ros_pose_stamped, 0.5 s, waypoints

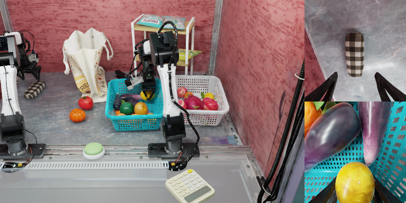R 375 -205 53, 2 2 -100, 100 7 2, 63. L 484 411 95, 22 -5 -98, -18 -98 1, 84. Camera -861 -207 761, 86 -1 -52, -1 -100 0
right_pose: {position: {x: 0.3748, y: -0.2046, z: 0.0529}, orientation: {x: 0.681, y: 0.732, z: 0.014, w: 0.003}}
right_gripper: {position: 0.0628}
left_pose: {position: {x: 0.4836, y: 0.4112, z: 0.0948}, orientation: {x: 0.990, y: -0.088, z: 0.110, w: 0.014}}
left_gripper: {position: 0.0843}

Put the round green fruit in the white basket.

right_pose: {position: {x: 0.3734, y: -0.2023, z: 0.0374}, orientation: {x: 0.681, y: 0.732, z: -0.003, w: -0.001}}
right_gripper: {position: 0.0778}
left_pose: {position: {x: 0.4836, y: 0.4114, z: 0.0950}, orientation: {x: 0.990, y: -0.088, z: 0.111, w: 0.013}}
left_gripper: {position: 0.0845}
